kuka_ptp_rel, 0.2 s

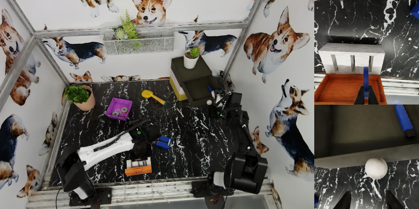R joints -18 79 61 -34 -23 -14, 366 -341 174, 64 22 -73, 15 -98 -15, 50. L joints -59 98 78 -71 5 -67, 142 38 108, -10 -3 -100, 14 -99 1, 6. Camera -110 -26 954, 56 -3 -83, -6 -100 -1

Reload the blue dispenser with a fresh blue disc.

R: PTP_REL {A1 5.14, A2 -0.66, A3 2.60, A4 -7.83, A5 5.70, A6 9.17}
R: GRIP(58.8)
L: PTP_REL {A1 5.25, A2 -6.84, A3 -7.61, A4 0.31, A5 0.01, A6 -0.29}
L: GRIP(0.0)
